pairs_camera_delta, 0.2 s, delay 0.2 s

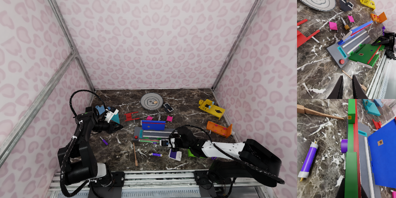R 102 275 828, -73 15 67, 2 -97 25, 10. L -172 171 790, 77 19 60, 60 6 -79, 17. Camera 874, 0 -66 -75

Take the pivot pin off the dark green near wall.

R: position x=+6 y=+14 z=+1 rotation rx=-7.9 ry=+0.3 rz=-2.7 grip=-10 | L: position x=+0 y=+0 z=+0 rotation rx=+0.0 ry=+0.0 rz=+0.0 grip=+1
